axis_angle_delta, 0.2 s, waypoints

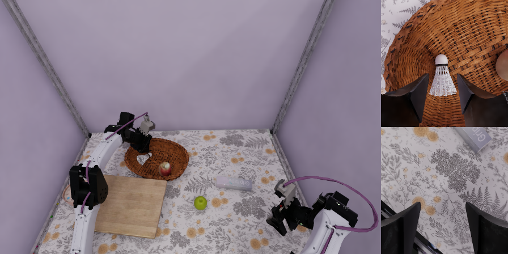R 191 -363 162, 58 50 -64, 65 -76 -2, 69. L 567 175 95, 42 -45 -78, -72 -70 2, 43. Camera -75 -62 885, 71 0 -71, -2 -100 -1

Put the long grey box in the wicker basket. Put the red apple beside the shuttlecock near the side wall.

right position: 0.8 0.2 -0.4; rotation: -0.06 -0.02 1.00 1.7; gripper: 6.8
left position: -0.5 -0.5 0.5; rotation: 0.00 -0.06 1.00 2.7; gripper: 8.1
